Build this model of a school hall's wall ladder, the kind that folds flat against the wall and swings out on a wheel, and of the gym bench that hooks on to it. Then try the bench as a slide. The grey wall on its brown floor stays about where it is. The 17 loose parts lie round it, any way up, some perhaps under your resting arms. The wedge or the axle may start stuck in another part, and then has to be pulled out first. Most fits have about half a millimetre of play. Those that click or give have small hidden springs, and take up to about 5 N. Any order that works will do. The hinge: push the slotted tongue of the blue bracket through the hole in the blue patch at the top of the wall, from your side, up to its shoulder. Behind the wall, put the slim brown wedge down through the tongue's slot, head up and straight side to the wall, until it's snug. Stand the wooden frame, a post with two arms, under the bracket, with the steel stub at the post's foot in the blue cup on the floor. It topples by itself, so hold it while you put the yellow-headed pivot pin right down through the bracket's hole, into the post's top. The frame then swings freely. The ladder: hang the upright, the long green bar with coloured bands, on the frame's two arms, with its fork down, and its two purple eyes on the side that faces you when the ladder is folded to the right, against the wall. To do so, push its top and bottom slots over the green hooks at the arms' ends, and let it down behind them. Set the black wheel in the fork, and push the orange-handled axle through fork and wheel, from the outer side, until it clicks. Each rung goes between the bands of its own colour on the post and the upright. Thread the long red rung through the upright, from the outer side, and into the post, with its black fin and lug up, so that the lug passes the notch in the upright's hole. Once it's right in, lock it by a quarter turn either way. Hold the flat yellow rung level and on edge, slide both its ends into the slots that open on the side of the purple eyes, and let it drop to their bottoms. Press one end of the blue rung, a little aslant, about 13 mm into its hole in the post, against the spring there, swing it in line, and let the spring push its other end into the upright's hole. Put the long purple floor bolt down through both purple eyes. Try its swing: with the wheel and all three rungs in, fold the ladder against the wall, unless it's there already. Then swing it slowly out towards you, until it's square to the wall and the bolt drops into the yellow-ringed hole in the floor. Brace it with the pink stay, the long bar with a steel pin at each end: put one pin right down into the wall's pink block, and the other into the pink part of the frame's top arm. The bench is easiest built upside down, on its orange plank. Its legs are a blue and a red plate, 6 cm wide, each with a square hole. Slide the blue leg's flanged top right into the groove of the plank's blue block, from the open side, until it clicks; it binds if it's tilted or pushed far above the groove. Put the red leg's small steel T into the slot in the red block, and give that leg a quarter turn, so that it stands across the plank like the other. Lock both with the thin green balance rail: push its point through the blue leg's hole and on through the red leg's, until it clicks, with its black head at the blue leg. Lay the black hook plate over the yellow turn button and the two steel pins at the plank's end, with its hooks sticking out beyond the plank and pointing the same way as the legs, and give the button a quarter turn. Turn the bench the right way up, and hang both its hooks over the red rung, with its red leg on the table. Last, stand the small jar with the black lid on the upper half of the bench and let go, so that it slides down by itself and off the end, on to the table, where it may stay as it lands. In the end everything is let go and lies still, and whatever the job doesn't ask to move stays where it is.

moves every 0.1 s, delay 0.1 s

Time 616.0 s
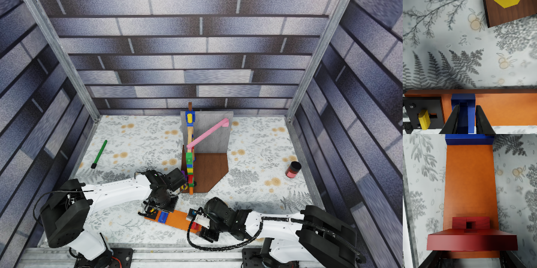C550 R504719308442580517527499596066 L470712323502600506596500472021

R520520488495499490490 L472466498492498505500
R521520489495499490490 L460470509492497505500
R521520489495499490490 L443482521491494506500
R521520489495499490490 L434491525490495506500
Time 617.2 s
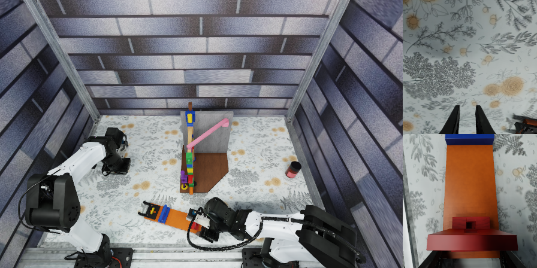C550 R504719308442580517527499596066 L412702360497599511600504495021

R520520488495499490490 L441506519503507493500
R520520489495499490490 L444506519504508493500
R521520489495499490490 L452506516504508494500
R521520489495499490490 L457507515504507494500
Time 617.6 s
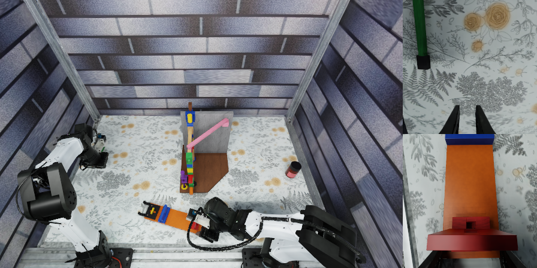C550 R504719308442580517527499596066 L387703368495598520600506495021

R521520489495499490490 L467509511504507494500
R520520488495499490490 L473510510503506494500
R520520488495499490490 L482514508502505494500
R521520489495499490490 L488516508501504493500
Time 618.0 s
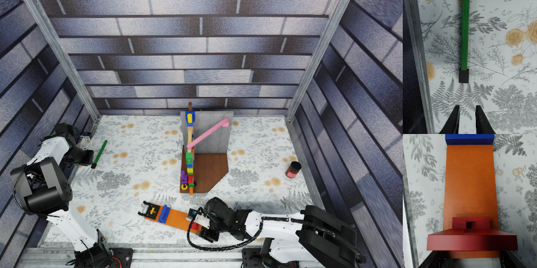C550 R504719308442580517527499596066 L372704373493596526599509494021

R521520489495499490490 L499517503500504492500
R521520489495499490490 L506516500498503491500
R520520488495499490490 L511513497498503491500
R520520488495499490490 L513513495497502490500
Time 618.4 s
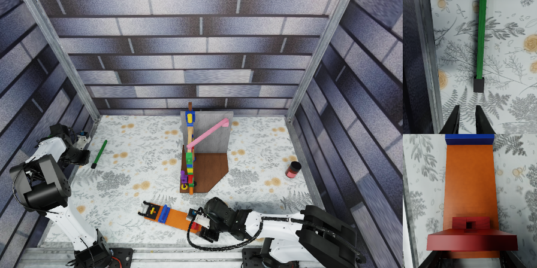C550 R504719308442580517527499596066 L368706375492596528599511492021

R521520489495499490490 L513513494496502490500
R521520489495499490490 L514513493496502490500
R521520489495499490490 L514513493496501490500
R521520489495499490490 L514512493496501490500
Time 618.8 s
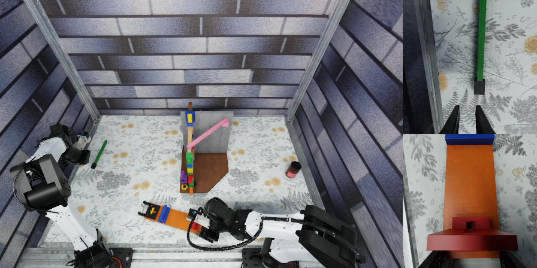C550 R504719308442580517527499596066 L368706375492595529599511492021

R520520488495499490490 L514512492496501490500
R520520488495499490490 L514512492496501490500
R520520489495499490490 L514512492496501490500
R521520489495499490490 L514512491495501490500
R521520489495499490490 L514513491495501489500
R521520489495499490490 L514513491495501490500
R521520488495499490490 L514512491495501490500
R520520488495499490490 L514512491495501490500
R521520489495499490490 L514512491495501490500
R521520489495499490490 L514512491495501490500
R521520489495499490490 L514512491496501490500
R520520488495499490490 L514512491495501490500
R520520488495499490490 L513511491496501490500
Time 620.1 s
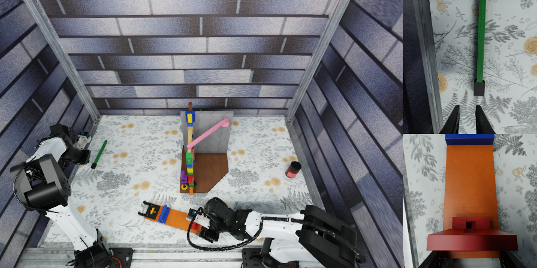C550 R504719308442580517527499596066 L369707376493595529599510491021

R521520489495499490490 L513510491496501491500
R521520489495499490490 L512509491496501492500
R521520489495499490490 L512509491496501492500
R520520488495499490490 L512509491496501492500
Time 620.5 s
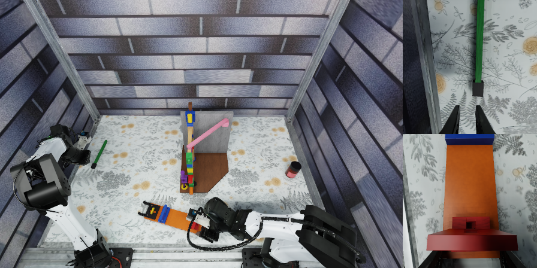C550 R504719308442580517527499596066 L369707376494595529599509491021

R520520488495499490490 L512509491496501492500
R521520489495499490490 L512509491496501492500
R521520489495499490490 L512509491495501492500
R521520489495499490490 L510508492496501493500
R520520489495499490490 L507506494497500495500
R520520488495499490490 L505502496498500497500
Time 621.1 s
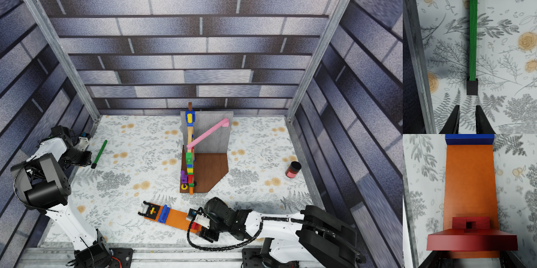C550 R504719308442580517527499596066 L371709374498596527599504491021

R521520488495499490490 L504501497
R521520489495499490490 L504502497
R521520489495499490490 L503502497
R521520489495499490490 L503501497
R521520488495499490490 L503501497499500498527
R520520488495499490490 L503501497499500498527
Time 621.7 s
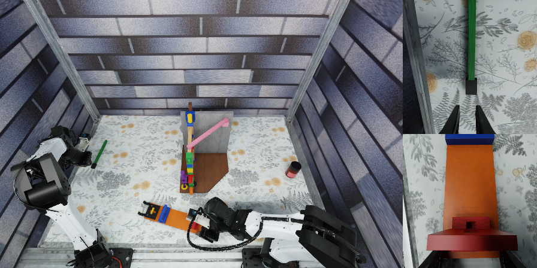C550 R504719308442580517527499596066 L371709374498596527599504491032

R521520489495499490490 L503501497499500498516
R521520489495499490490 L503501497
R521520489495499490490 L503501497
R520520488495499490490 L503501497
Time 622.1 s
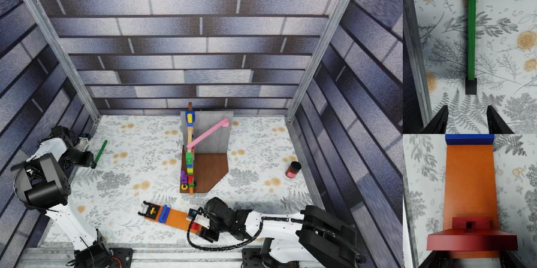C550 R504719308442580517527499596066 L371709374499596527599504491047

R520520488495499490490 L502507500
R521520489495499490490 L501512504
R521520489495499490490 L501518505
R521520489495499490490 L500520507
